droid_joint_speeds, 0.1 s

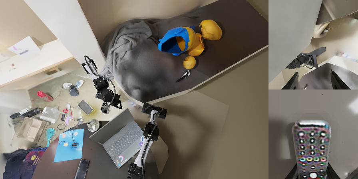R joints 176 133 118 -66 -1 -1, -487 -197 25, -16 -1 -99, 5 100 -2, 39. L joints -130 36 48 -62 -10 70, -95 67 160, -27 -60 -75, 17 74 -65, 56. Camera -290 -124 1223, 33 10 -94, 30 -95 0

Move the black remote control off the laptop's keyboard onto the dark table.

[0.00, 0.00, 0.00, 0.00, 0.00, 0.00, 1.00, -0.20, 0.07, -0.04, 0.13, 0.04, 0.17, 0.40]
